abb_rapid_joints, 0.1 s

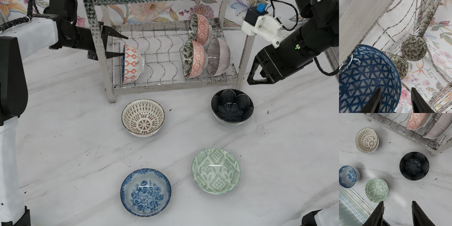R joints 10 86 91 -78 -20 -22, 295 -194 250, 22 38 -90, 59 -78 -19, 40. L joints -5 130 103 -26 53 -80, 527 122 128, 29 -82 -49, 69 -17 70, 43. Camera -123 -3 708, 58 -1 -81, -1 -100 0
T_ROB_R: MoveAbsJ [9.8,85.8,91.2,-77.6,-20.3,-22.0], vmax, fine, tool0;
T_ROB_R: g_MoveTo 40.4;
T_ROB_L: MoveAbsJ [-4.9,130.3,103.4,-26.2,52.6,-80.4], vmax, fine, tool0;
T_ROB_L: g_MoveTo 43.1;

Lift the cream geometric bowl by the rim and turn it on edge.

T_ROB_R: g_MoveTo 40.3;
T_ROB_L: MoveAbsJ [-4.8,130.5,102.9,-23.3,51.7,-80.2], vmax, fine, tool0;
T_ROB_L: g_MoveTo 43.8;
